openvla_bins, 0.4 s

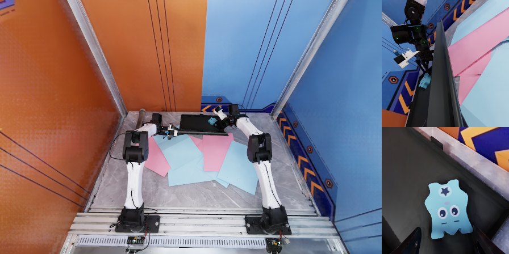R 192 -27 1142, -49 9 87, 74 -49 47, 62. L -53 35 1004, 98 10 15, -11 99 4, 16. Camera 873, 0 -65 -76

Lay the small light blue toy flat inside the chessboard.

161 114 93 133 125 129 170 128 122 127 115 127 121 38
